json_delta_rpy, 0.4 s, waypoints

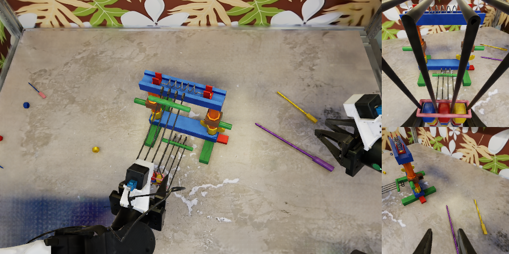R 277 -266 185, 69 60 -41, 65 -76 -1, 31. L 193 77 135, 90 -30 -32, -32 -95 0, 43. Camera -6 -5 720, 48 1 -88, 1 -100 -1

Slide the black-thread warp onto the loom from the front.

{"right": {"position": {"x": -0.1, "y": 0.1, "z": -0.1}, "rotation": {"roll": 0.0, "pitch": 0.0, "yaw": -0.1}, "grip": 0.34}, "left": {"position": {"x": 11.0, "y": -0.8, "z": -20.2}, "rotation": {"roll": 0.7, "pitch": 3.3, "yaw": 1.4}, "grip": 0.00}}
